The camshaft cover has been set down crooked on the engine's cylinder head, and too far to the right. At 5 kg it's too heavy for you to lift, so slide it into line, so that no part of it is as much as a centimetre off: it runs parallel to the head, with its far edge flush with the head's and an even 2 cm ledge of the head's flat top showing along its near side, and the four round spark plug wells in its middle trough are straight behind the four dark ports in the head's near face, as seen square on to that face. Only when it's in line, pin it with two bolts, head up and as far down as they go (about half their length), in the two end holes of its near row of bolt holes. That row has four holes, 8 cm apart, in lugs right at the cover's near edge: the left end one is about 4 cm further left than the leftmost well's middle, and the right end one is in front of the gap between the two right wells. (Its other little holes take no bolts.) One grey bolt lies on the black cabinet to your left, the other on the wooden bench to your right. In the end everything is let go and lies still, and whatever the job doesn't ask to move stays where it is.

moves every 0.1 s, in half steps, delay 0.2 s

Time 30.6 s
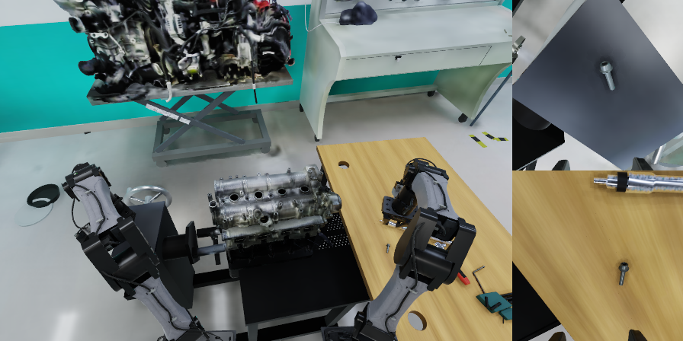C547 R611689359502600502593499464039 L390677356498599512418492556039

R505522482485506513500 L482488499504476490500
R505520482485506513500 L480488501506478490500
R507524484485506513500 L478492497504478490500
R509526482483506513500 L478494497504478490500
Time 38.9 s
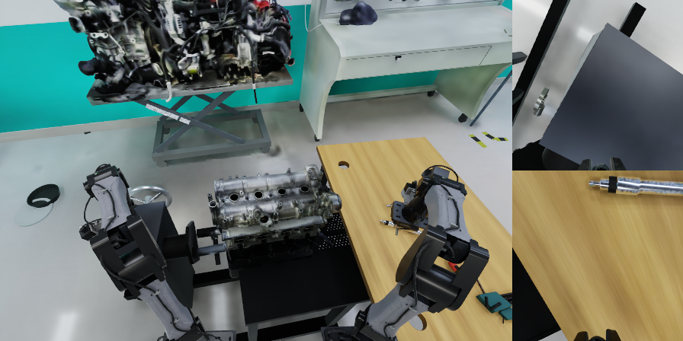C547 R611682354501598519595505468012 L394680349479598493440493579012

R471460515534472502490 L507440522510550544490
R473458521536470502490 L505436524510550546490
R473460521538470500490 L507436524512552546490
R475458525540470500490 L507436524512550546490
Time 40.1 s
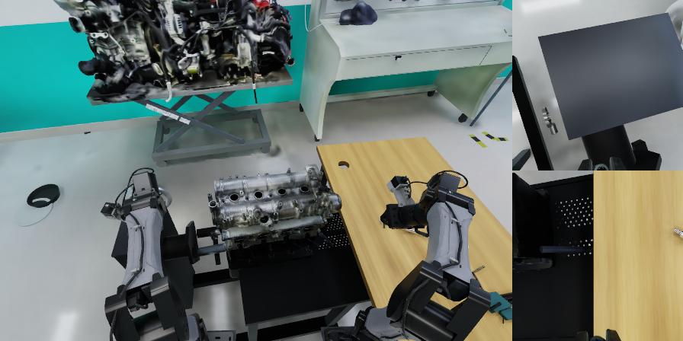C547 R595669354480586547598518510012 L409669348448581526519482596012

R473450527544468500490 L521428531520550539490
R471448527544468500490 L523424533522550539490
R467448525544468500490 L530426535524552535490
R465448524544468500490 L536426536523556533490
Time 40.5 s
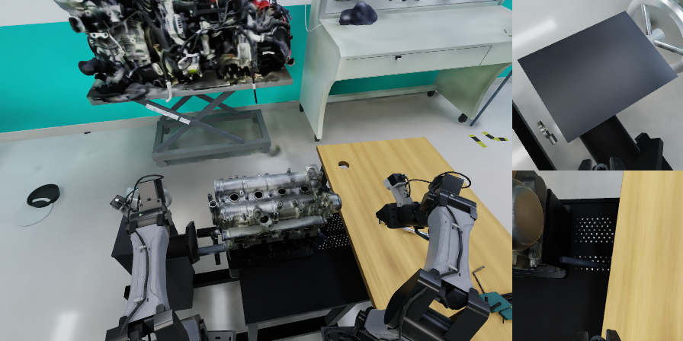C547 R591664355471579554595518524012 L413665348446574540545486588012

R463448524544468500490 L542426538525558529490
R461450524544468500490 L546428538527560529490
R457450522544466502490 L550428538529560525490
R453450522544466502490 L554428538529562525490
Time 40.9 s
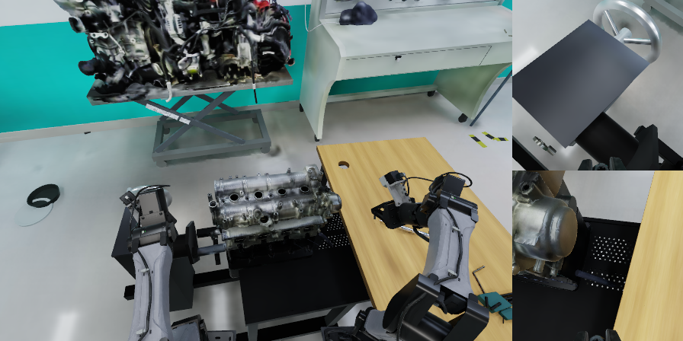C547 R586660356462571559591517538012 L418661348450567555567490573012

R449450522544464504490 L556426538531562521490
R443450521542464504490 L558426535531562521490
R439452519542462504490 L559426531533562517490
R437452519540464506490 L559426529535562516490
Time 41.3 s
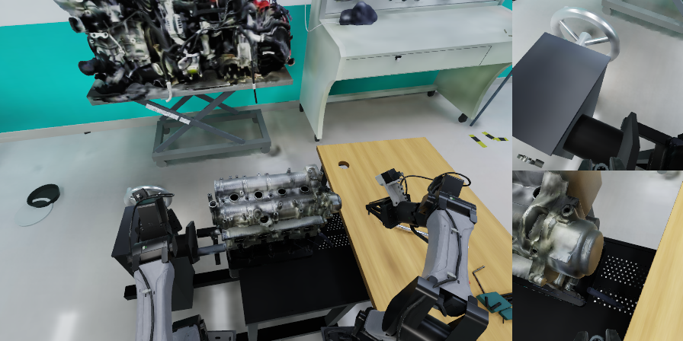C547 R580656357452562562585515551012 L425659349463561570586493551012

R435454517538464508490 L561428527535564512490
R433454515538464508490 L565428525535564512490
R431456515536462510490 L569428525536566510490
R429460515535462510490 L573430523536566508490
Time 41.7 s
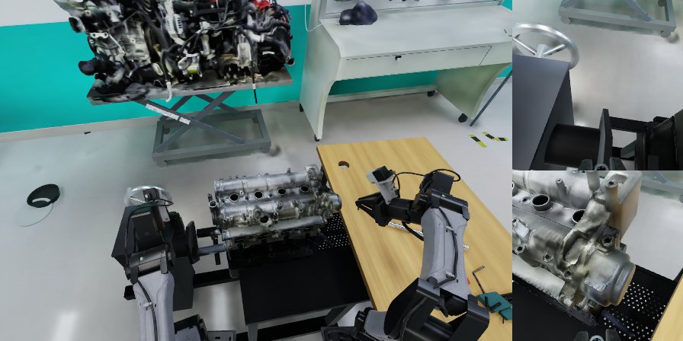C547 R571652358440554559575512565012 L433657350482557580596493526012

R425464515533462513490 L575432519536566506490
R425466517531462515490 L577432517538568504490
R423470519527462515490 L577434515536568502490
R425474521525462517490 L577436515536568502490
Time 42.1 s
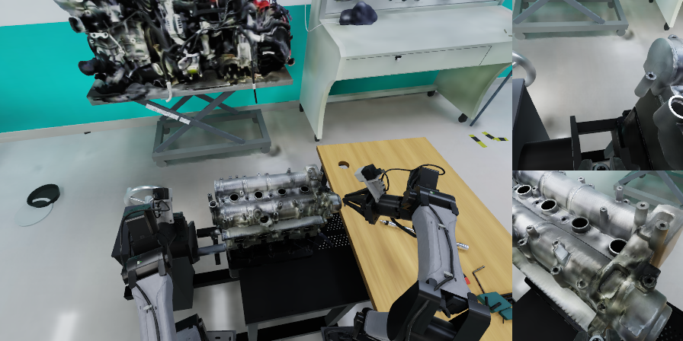C547 R560648358428546553563509578012 L441655351506551586600490498012

R423474521525464517490 L577440513534568502490
R425468521527464517490 L575438511536566502490
R425466519527464517490 L572434509536566502490
R425470519525464519490 L570432507538566502490
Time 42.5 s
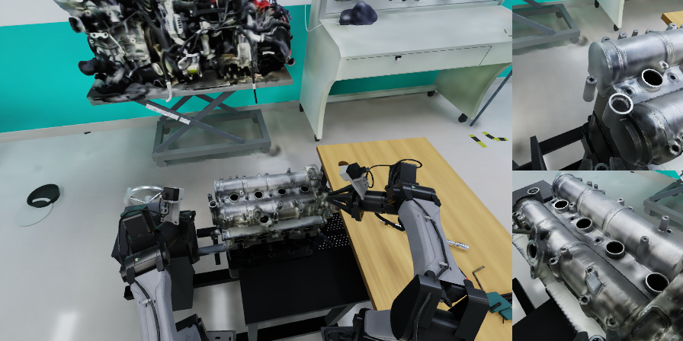C547 R548648359417539541547509588012 L451654352533545583594487469012

R437480521525472517490 L572430507538566502490
R447488522525476515490 L574428503538568500490
R465502520523484513490 L576444499536566500490
R477520517515490511490 L578464497532564499490
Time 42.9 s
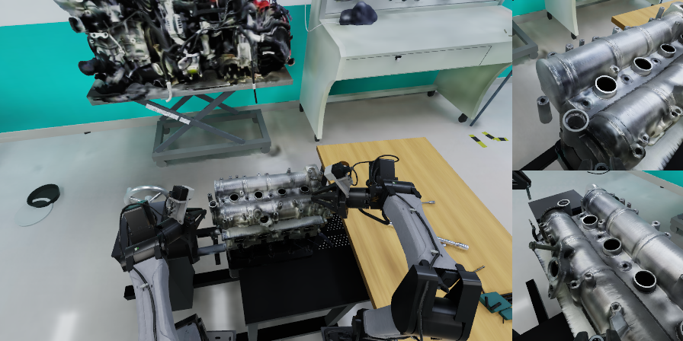C547 R537647359410533529533507594012 L460652353555538574582488444012

R487518513510494510490 L560470493526546499490
R489514515510494510490 L542480496522532497490
R487510515510494510490 L526486499520520497490
R486516511508494510490 L522498503518516497490
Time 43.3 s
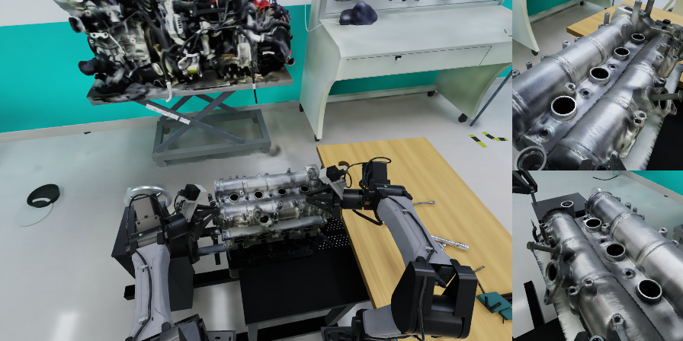C547 R535651360409530527530504595012 L468652353572533561566492425012

R486510509508494508490 L518496505516512499490
R488506509508494508490 L516490507516510499490
R488504511510494508490 L514486509518510499490
R490508508508494508490 L514490509516510499490
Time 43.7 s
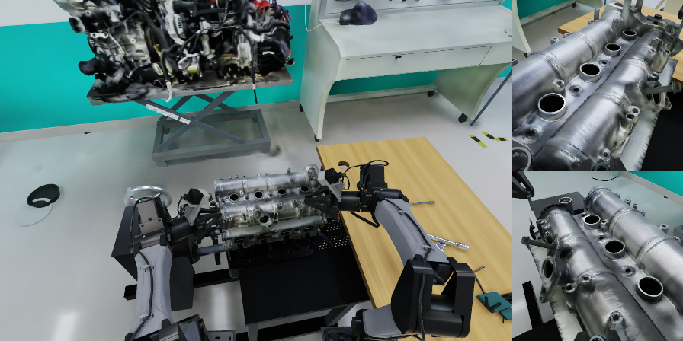C547 R534653361409530527530504595012 L470656352575532558563493423012

R490510508506494508490 L512490509516508499490
R490508508506494508490 L512490509514508497490
R488508507508494508490 L512490509514508497490
R488506507508494508490 L512486509512506497490
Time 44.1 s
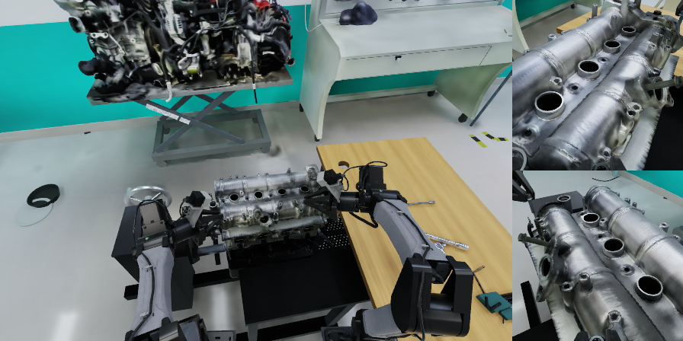C547 R534655361408530527530503595012 L471658352575531558563494422012

R488502505508494508490 L510480510512506497490
R490496506508494508490 L510476510512506497490
R492496506508496508490 L508474510512506497490
R492496504506494508490 L508476508510506498490
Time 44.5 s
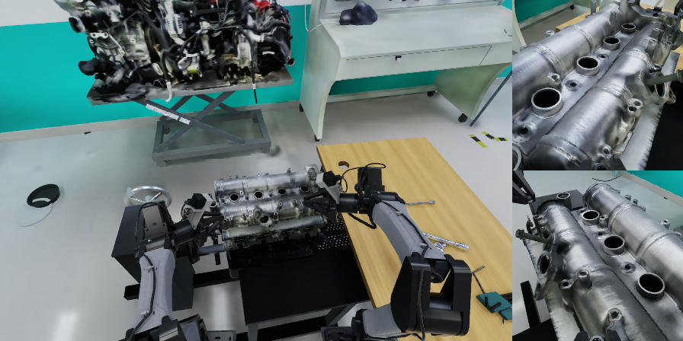C547 R533656362408529527530503595012 L471660352575531558562495422012

R492496504506494508490 L510478508510506498490
R492494504506494506490 L508478506510506498490
R494494504506496504490 L506480504508506498490
R496496502 L502486502506504498490
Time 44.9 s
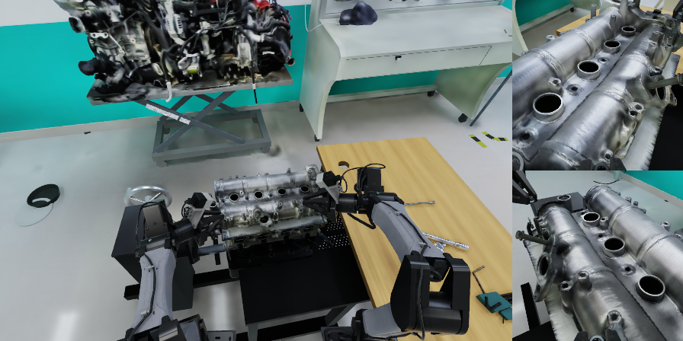C547 R533657362408528527529503596012 L472659353576530558562497421012

L502490502
L500490502
L500492502
L498494502
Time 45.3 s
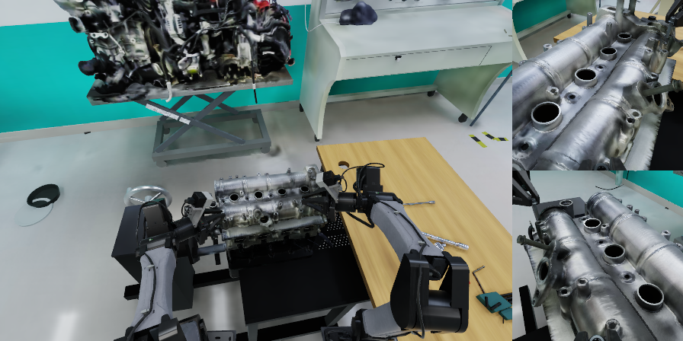C547 R532656362407525526527501596012 L472658353577527557560498420012

L498496502
L498496502
hold
hold
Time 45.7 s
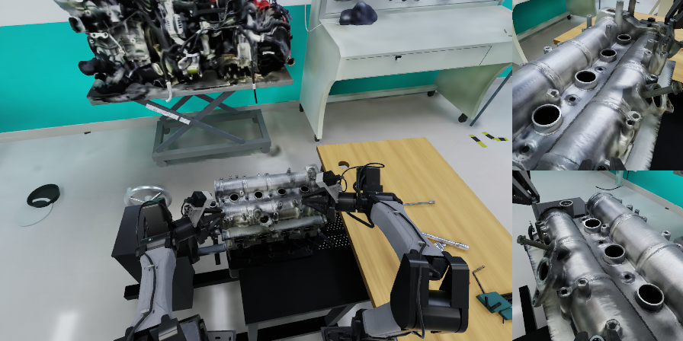C547 R532656362407525526527501596012 L472657353578527557560498420012

hold
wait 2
R500508498496502490490 L502502500490498506490
R498516498493502482490 L504504500482498511490
R496520498493502474490 L506510498475498515490
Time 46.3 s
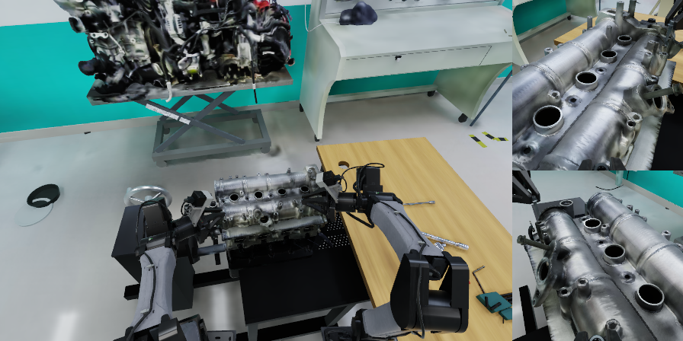C547 R532656362407525526527501596012 L472657354577527557560498420012

R498518502495504468490 L504524492469496517490
R502508506499504472490 L501534488469496515490
R504506506504504466490 L501538488465496522490
R504504506506504458490 L502538490461496528490
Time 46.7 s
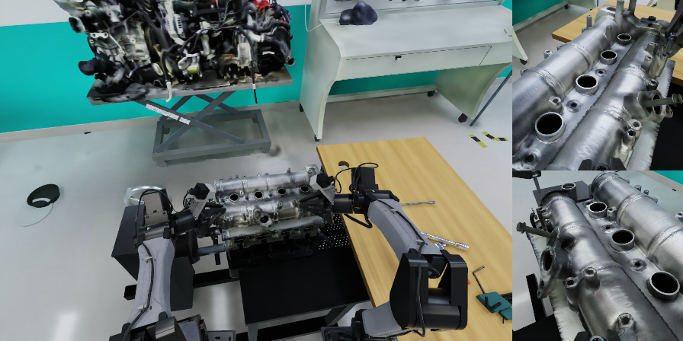C547 R530659361409535524527505596012 L473654355576534555559497420012

R502504506510502454490 L502536492459496532490
R502502506512502451490 L500540490457496534490
R510502506510504464490 L495542484465496526490
R514498507509504474490 L493540482475496517490
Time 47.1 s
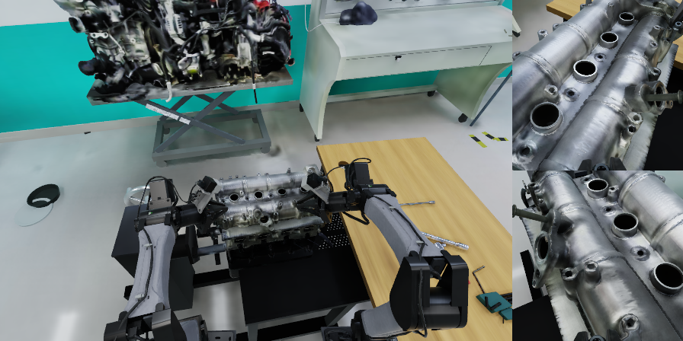C547 R529661361416549523527500596012 L475655356572548550560493420012

R516492507507504484490 L491534478482496511490
R518492507507504486490 L493526482486498509490
R516492507507504486490 L495522484490498506490
R516492507507504486490 L497520486490498506490
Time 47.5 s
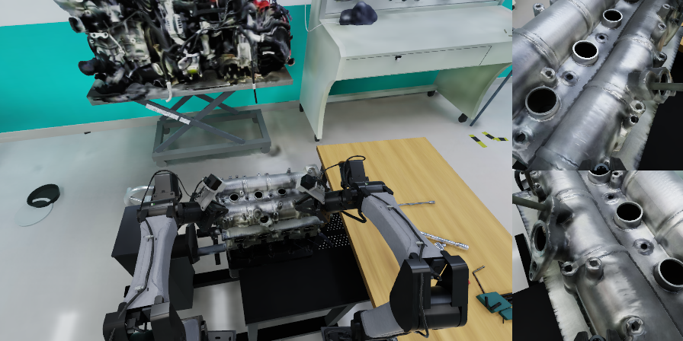C547 R528662360420555523526498596012 L475657356568557546561489422012

R514492507508504490490 L498516490494500504490
R508492504506502494490 L500512490
R504490500 L500508494
R502490498 L502506496
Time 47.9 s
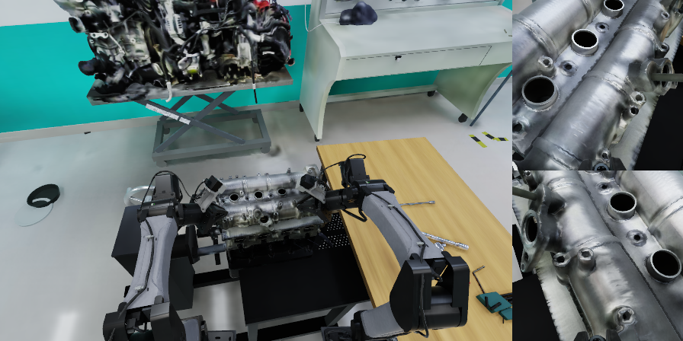C547 R530662361424559525528495596012 L474659355566560544562489423012

R500490498 L502504496
R498490498 L502504498
R496490500 L502504498
R498492502
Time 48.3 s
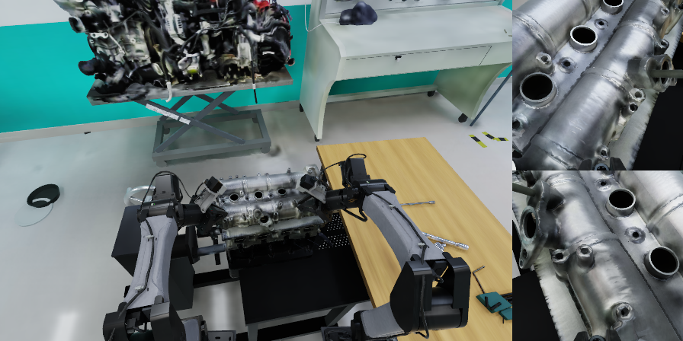C547 R530662361425560526528493596012 L474659354566561544562488422012

R498492502
R496492502
R496494500
R496494500
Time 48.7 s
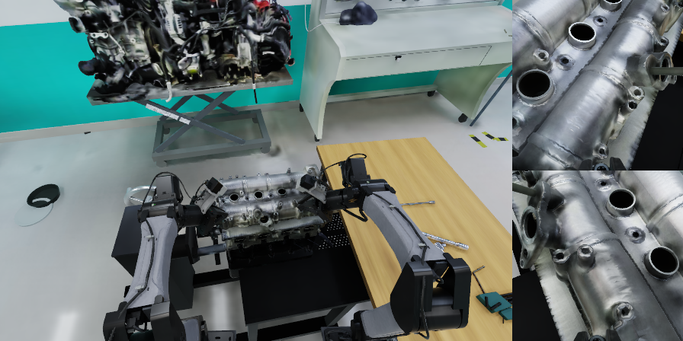C547 R530662361425560526528493596012 L474660354566561543562488423012

R498496500
R496496500
R498498500
hold
R496500502 L502498504
R494504504 L506500506
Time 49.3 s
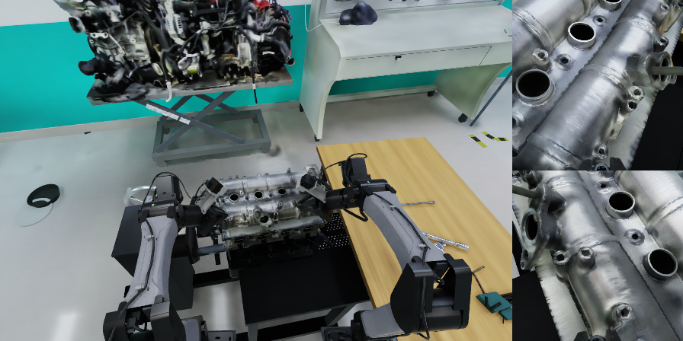C547 R530662361424560526528493596012 L474660354566561543562488422012

R496510504 L504506506498498500490
R500516504498502500490 L500512506
R502522502 L494512506498496502490
R500526498494502498490 L494514508498496504490
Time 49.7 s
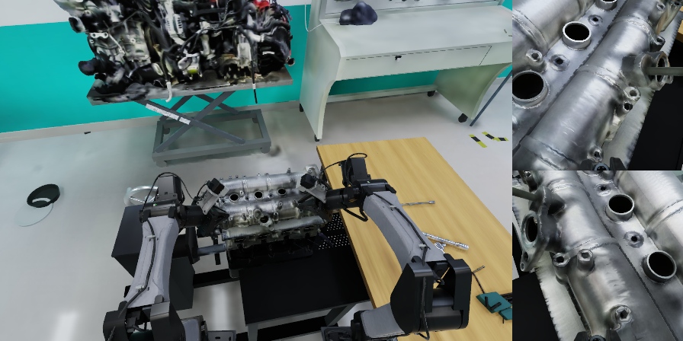C547 R530661361424559527527492596012 L475661353567561542561487422012

R498530496492502496490 L494518506496494504490
R496532494492502496490 L496518508496494504490
R494532494492502496490 L496518508494494504490
R496532494492502496490 L496518508494494504490
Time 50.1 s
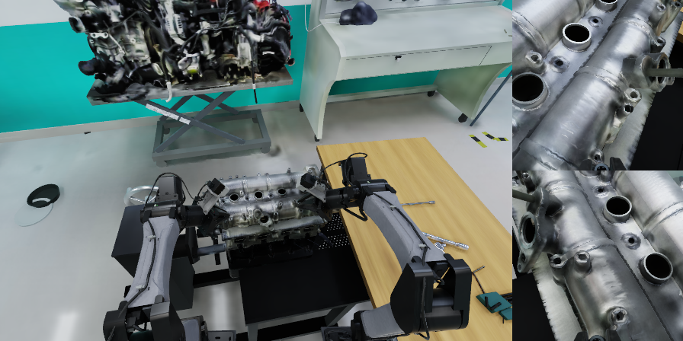C547 R530661362424559527527491596012 L475661354567561543561488422012

R498530496492502496490 L494518506492494504490
R500530496492504496490 L492518506492494502490
R500530496492504496490 L492518504492494502490
R500530496492504496490 L490518504492494502490
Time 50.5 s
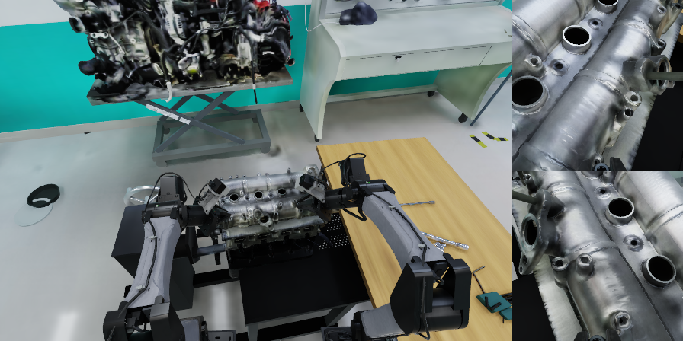C547 R529661362424559527527491596012 L476661354567561543561488422012

R502524496492502496490 L490518506492494502490
R502518498494502496490 L492518504494496504490
R502514498 L492516504494496504490
R502514498 L492516504494496504490
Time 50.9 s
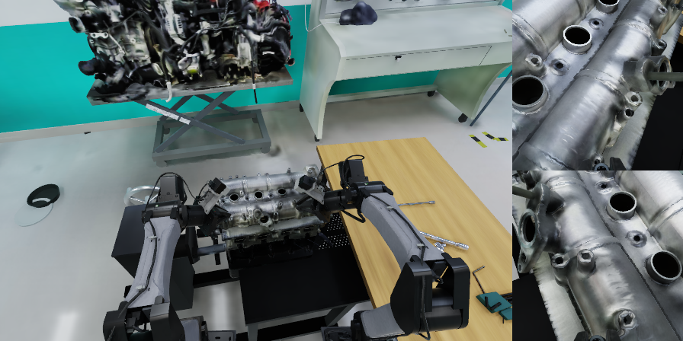C547 R529663361424560527528493596012 L476661354567561543561488422012

R502510498 L492516504496498504490
R502510498 L494514502
R502510498 L494514500
R502510498 L494514500494498504490
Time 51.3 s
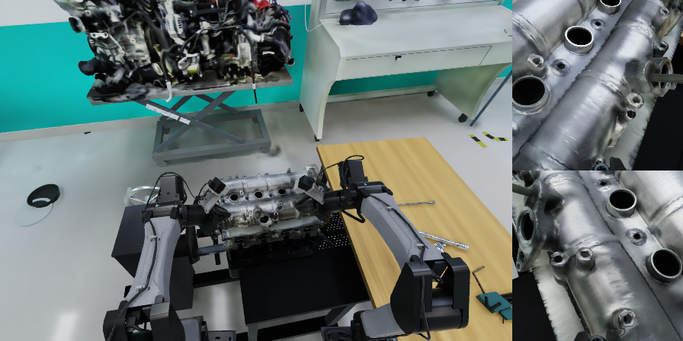C547 R529663361425560527528493596012 L476661355567561543562487422012

R502510498 L494514498494498504490
R502508498 L494514498494498504490
R502508498 L494514498494498504490
R500508498 L494514498494498504490
R500506498 L494514498494498504490
R500506498 L494514498494498504490
R500506498 L494514498494498504490
R500504498 L494514498494498504490
R500504498 L494514498494498504490
R500504498 L494514498494498504490
R500504498 L494514498494498504490
R500504498 L494514498494498504490
R500504498 L494514498494498504490
R500504498 L494514498494498504490
R500504498 L494514498494498504490
R504504500497500514490 L492514496506498494490
R506502500495500528490 L490514494515498485490
R506502500494500540490 L490514490523498477490
R504502500494498544490 L489514488525498475490
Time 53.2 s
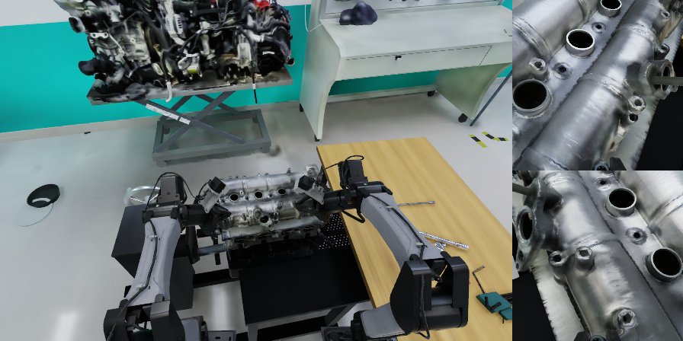C547 R529664362423559526528494596012 L476661356568558545561488422012

R504506500494498542490 L489516488521498477490
R506506502496500538490 L490520490519496477490
R504506502499500526490 L492522492511498485490
R502504502503500518490 L494524494504498490490
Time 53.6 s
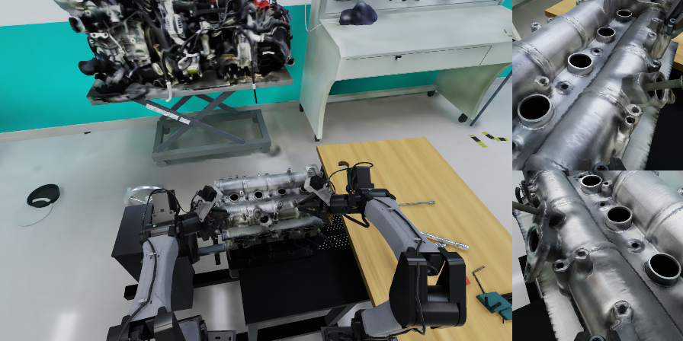C547 R531664362412542525529503596012 L475660354576539553559495419012

R500500502502500510490 L494524496496496496490
L494524494492496498490
R500498504 L494524494488494499490
L494524494488494499490
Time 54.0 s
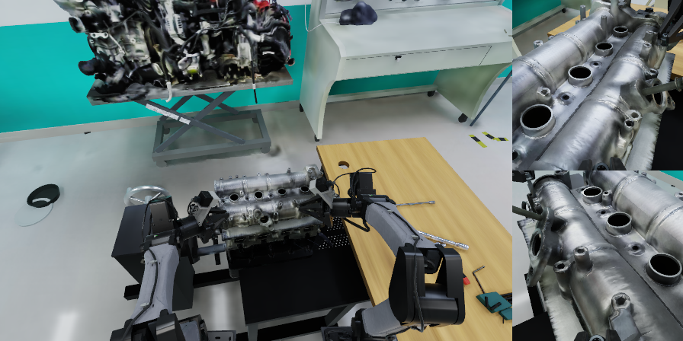C547 R531665362409534524528506596012 L475660354578530555558499418012

L494524494488494499490
L494524492488494501490
L494524492488494501490
L494524492488494501490
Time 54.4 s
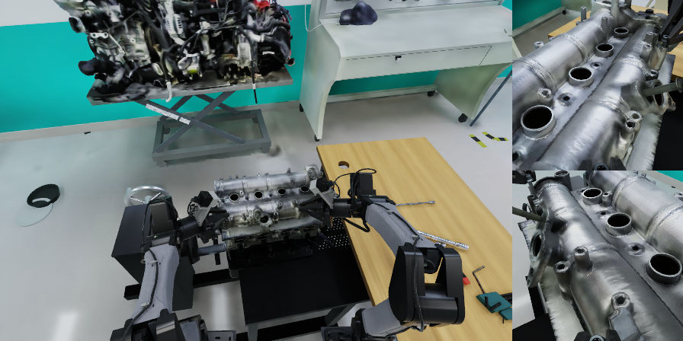C547 R531665362409533524528507596012 L475660355578529555558499418012

L494524492488494501490
L494524492488494501490
L494524492488494501490
L494524492488494501490
L494524492488496501490
L494510494490496500490
L492496498492498500490
L494492498484496507490
L494490500477496515490
L494490494471496523490
